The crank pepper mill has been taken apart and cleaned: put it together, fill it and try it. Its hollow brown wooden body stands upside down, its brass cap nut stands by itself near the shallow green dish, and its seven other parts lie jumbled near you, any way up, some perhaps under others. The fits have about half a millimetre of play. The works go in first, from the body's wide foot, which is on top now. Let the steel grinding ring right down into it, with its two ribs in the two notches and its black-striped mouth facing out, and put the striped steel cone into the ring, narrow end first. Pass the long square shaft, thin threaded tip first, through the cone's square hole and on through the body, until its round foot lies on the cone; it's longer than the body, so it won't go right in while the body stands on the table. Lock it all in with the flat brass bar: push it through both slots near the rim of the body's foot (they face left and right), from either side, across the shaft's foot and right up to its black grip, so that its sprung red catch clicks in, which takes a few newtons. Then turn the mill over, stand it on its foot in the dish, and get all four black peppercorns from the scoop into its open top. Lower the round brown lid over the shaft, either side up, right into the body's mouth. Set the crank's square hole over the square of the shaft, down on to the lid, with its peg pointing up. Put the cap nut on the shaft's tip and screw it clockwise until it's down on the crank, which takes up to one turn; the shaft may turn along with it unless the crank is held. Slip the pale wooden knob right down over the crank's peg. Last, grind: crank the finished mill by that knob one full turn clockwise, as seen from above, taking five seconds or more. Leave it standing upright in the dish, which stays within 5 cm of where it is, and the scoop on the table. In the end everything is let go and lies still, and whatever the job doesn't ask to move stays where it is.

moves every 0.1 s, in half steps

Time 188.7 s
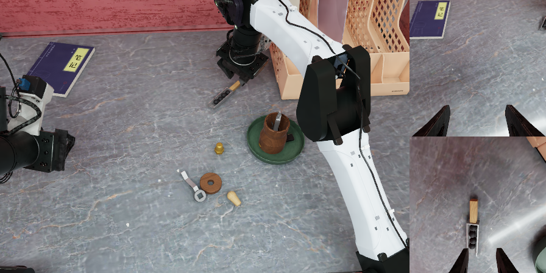C556 R520662403497599515576512436031 L434636342515571569598500478064

R493514516506516500500
R495508514506508498500
R495508512506504498500
R498508510
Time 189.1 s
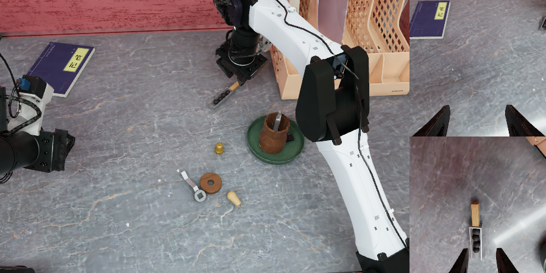C556 R519663404497599517572514432031 L434636342515571569598500478064

R498508506
R498508502
R498508498
R500504498
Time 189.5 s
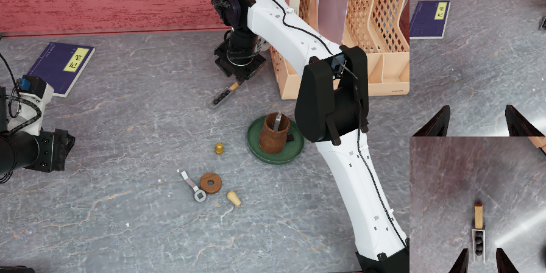C556 R519663405498598518572515432031 L434636342515571569598500478064

R502504498
R502504498
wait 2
R500518506
R499532514
R497542520500502500500
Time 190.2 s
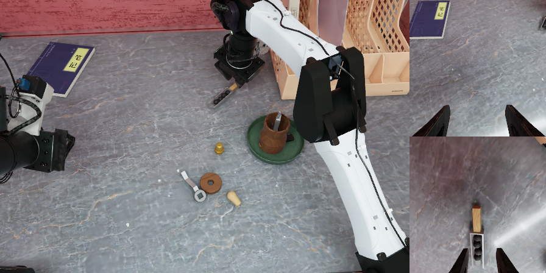C556 R519667405499599517572512432031 L434636342515571569598500478064

R497536524
R497514524
R497500524508502502500
R497496522508502504500
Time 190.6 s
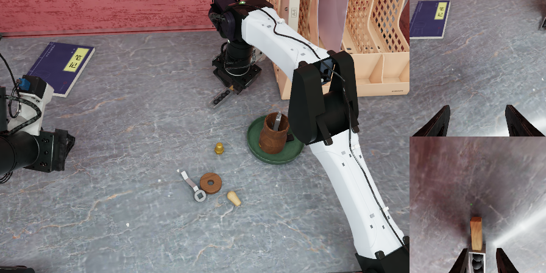C556 R518673406499599516572511432031 L434636342515571569598500478064

R499502520506502502500
R499502516
R499504514
R499500516506502502500
